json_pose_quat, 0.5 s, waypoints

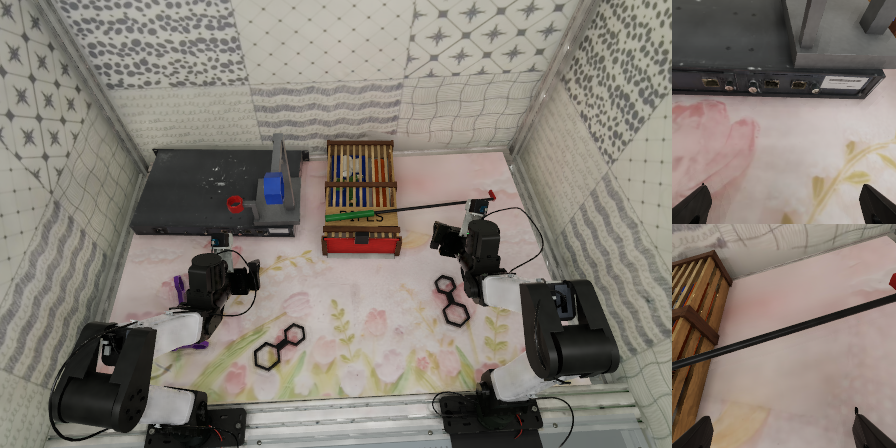R 404 -297 90, 89 1 -46, -11 -97 -24, 87. L 352 235 62, 82 -17 -55, -12 -99 11, 91. Camera -138 5 928, 57 -1 -82, -5 -100 -2
{"right": {"position": [0.404, -0.297, 0.090], "rotation": [0.072, -0.848, 0.111, -0.513], "gripper": 0.087}, "left": {"position": [0.352, 0.235, 0.062], "rotation": [0.080, 0.881, -0.028, 0.466], "gripper": 0.091}}

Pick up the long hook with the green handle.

{"right": {"position": [0.427, -0.252, 0.110], "rotation": [0.196, -0.858, 0.403, -0.250], "gripper": 0.039}, "left": {"position": [0.289, 0.126, 0.125], "rotation": [0.102, 0.908, -0.160, 0.374], "gripper": 0.068}}
